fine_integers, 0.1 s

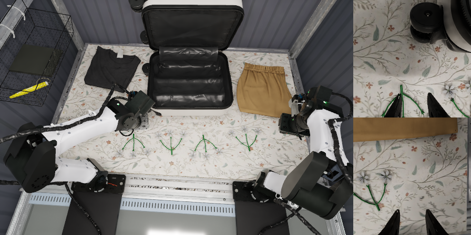R 224 -397 117, 24 -4 -97, -18 -98 0, 34. L 233 181 87, 40 5 -92, 10 -100 -1, 34. Camera -144 1 862, 47 2 -88, 6 -100 0
22383,-39744,11693,30876,-2783,3758,3399,23334,18123,8662,-30428,-1468,-6313,3426

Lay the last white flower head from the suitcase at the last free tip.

22376,-39745,11671,30877,-2784,3735,3448,22544,20702,9882,-30876,-1553,-4985,3430
